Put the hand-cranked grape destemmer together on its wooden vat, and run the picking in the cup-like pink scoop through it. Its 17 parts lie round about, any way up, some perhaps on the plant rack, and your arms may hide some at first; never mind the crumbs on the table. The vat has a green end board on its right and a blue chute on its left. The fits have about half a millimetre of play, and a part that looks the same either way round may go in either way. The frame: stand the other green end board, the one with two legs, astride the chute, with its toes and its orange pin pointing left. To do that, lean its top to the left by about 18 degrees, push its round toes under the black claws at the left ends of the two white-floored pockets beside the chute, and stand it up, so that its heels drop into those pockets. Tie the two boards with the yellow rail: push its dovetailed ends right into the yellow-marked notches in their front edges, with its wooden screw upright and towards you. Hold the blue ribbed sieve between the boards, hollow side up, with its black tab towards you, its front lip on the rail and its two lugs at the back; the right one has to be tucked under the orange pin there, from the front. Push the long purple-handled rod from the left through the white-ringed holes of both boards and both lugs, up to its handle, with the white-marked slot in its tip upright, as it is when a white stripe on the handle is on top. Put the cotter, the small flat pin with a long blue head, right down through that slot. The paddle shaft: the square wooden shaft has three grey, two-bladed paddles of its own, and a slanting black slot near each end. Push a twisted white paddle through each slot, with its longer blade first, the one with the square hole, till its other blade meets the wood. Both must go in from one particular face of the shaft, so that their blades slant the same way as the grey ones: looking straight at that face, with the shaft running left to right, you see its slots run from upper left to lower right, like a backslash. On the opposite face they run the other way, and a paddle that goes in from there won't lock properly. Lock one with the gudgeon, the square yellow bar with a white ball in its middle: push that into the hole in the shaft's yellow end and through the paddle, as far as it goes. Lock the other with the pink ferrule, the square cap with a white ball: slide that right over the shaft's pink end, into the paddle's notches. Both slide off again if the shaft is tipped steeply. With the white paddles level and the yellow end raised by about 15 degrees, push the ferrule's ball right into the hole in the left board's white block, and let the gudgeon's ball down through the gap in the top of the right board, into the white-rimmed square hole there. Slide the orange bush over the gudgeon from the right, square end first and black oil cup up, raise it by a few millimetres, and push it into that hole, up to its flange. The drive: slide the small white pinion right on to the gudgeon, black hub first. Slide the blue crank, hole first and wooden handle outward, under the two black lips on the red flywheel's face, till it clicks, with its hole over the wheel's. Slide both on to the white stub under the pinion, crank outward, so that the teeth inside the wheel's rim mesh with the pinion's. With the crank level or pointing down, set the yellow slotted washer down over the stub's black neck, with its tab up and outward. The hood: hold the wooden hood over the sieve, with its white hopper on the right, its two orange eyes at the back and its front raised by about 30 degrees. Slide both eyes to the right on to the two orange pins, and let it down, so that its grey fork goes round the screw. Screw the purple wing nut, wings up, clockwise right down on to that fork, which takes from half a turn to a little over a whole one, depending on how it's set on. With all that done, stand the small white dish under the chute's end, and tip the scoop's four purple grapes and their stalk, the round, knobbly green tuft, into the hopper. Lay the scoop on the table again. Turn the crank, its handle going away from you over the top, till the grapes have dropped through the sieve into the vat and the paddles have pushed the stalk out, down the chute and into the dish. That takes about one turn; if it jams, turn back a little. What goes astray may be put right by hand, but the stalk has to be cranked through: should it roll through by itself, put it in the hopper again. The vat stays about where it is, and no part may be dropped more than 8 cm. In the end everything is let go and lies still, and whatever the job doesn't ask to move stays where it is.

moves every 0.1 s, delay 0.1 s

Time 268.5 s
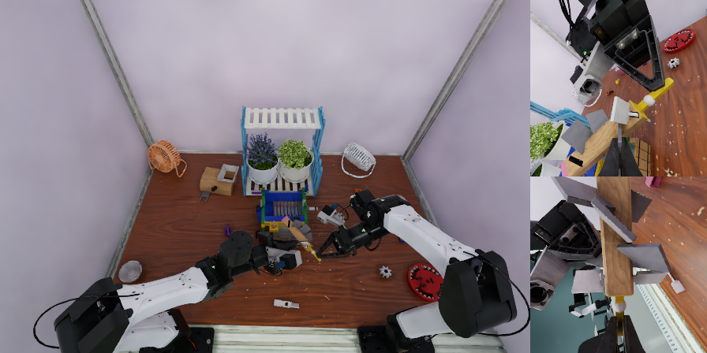C550 R534673325412537470532593521006 L523668333589520542520565426003

R496498508504500500494 L501498499
R497498507504500500494 L501497499
R498499506503500500494 L502498498
R499500503 L502499498
L501500498
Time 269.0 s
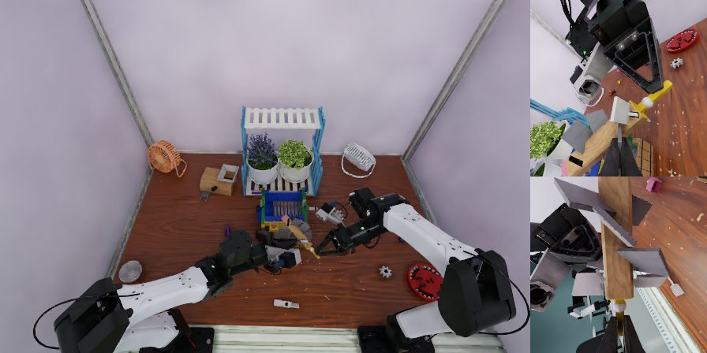C550 R533672326412537471531592522006 L522667334588519543522565427003

L501501498
L501501498
L501501498
hold
hold
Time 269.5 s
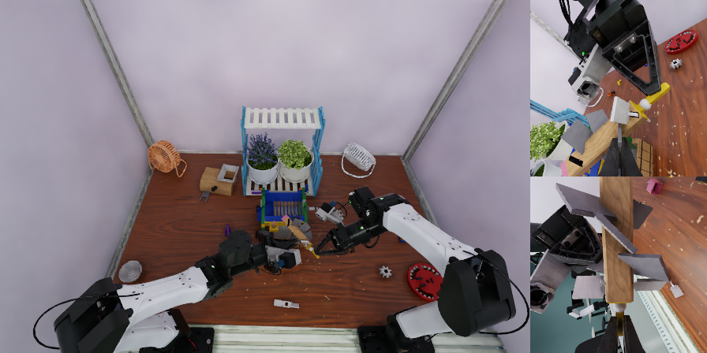C550 R533672327412537471531592523006 L523667333589518542521565427003

R500500500
hold
R500500501
R499500502
R499500503
R498500504
R498500504
